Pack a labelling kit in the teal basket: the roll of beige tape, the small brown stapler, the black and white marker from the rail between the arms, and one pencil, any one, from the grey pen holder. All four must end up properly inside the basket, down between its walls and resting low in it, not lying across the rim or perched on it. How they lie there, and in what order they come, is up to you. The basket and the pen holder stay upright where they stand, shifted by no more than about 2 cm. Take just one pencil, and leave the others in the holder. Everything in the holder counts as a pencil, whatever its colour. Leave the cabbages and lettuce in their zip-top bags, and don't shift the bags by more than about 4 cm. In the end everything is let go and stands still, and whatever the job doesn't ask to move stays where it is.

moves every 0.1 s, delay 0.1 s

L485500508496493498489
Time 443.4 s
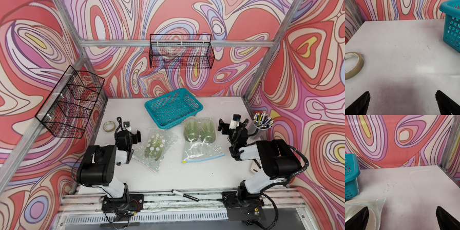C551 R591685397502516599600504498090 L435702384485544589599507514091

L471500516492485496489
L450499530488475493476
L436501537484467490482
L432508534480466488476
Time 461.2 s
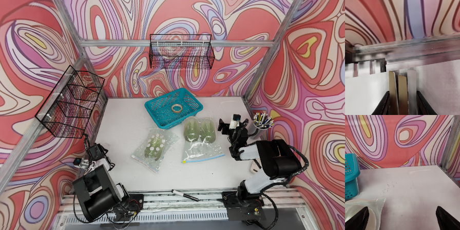C551 R591685397502516599600504498090 L390715324436577504509502600034

L520468500500505499490
L530459502501509501490
L544462502501515501490
L552470497499517501490
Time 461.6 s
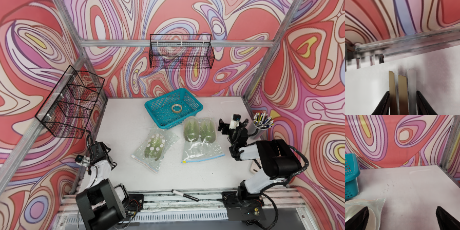C551 R591685397502516599600504498090 L397708326438578512518499598034

L552477492497517501490
L546479489496516502490
L533479488498512503490
L523479490499509504490
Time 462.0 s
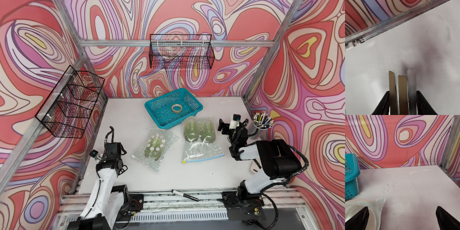C551 R591685397502516599600504498090 L416703328446580527545499589034

L508482491500502505490
L498484494502498505490
L493486496503495505490
L492485498503496505490
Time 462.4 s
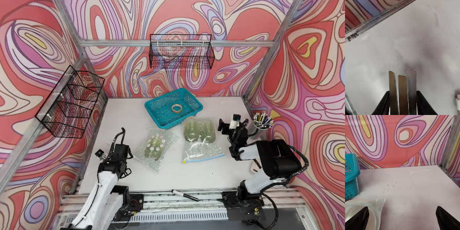C551 R591685397502516599600504498090 L421702326449581530552501585034

L492485500504496505490
L492485501504497505490
L493486502504497505490
L495491501503498504490
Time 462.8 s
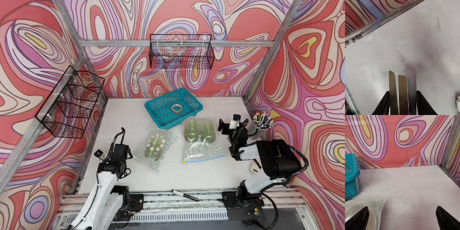C551 R591685397502516599600504498090 L420700325447579530550501586034

L497496500
hold
hold
hold
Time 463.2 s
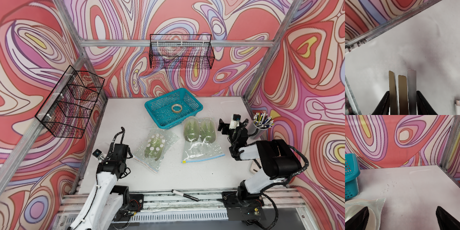C551 R591685397502516599600504498090 L419698325444577531548501588034

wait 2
L509494514500509499490
L517488527500518499490
L529478548500526499490
L537472564501531499490
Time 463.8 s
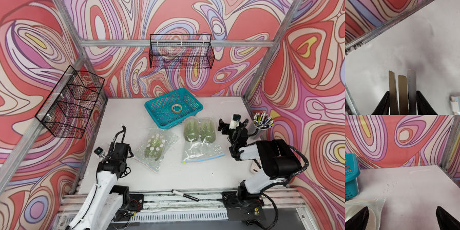C551 R591685397502516599600504498090 L421696329446576535556502583034

L544471573502533498490
L547472576503533498490
L551473575503532498490
L554473575504531497490
